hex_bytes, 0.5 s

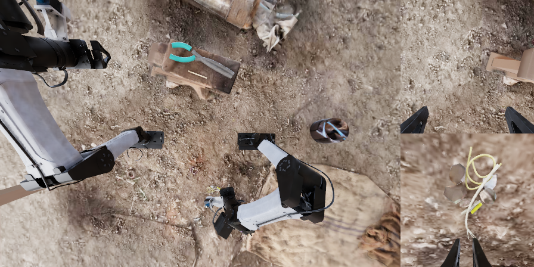R 137 681 -333, 3 99 -10, -20 10 97, 17. L -338 414 231, 0 89 45, 100 0 0, 94. Camera 718, 0 100 -3, 100 0 0

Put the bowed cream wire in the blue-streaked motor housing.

7FD7FA81B7FB7FA7FAD4F800800800800800800000
